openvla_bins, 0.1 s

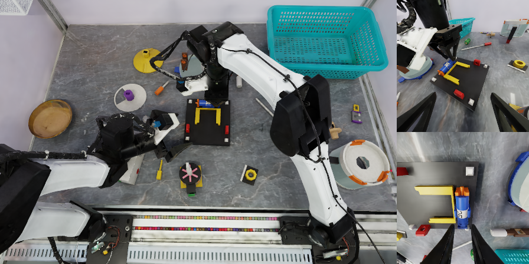R 57 -103 725, 5 39 92, 6 -92 39, 28. L -52 -5 672, 84 -29 46, 44 86 -25, 95. Camera 693, -3 -38 -92

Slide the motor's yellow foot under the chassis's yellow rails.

128 128 128 128 128 128 72 128 128 128 128 128 128 255
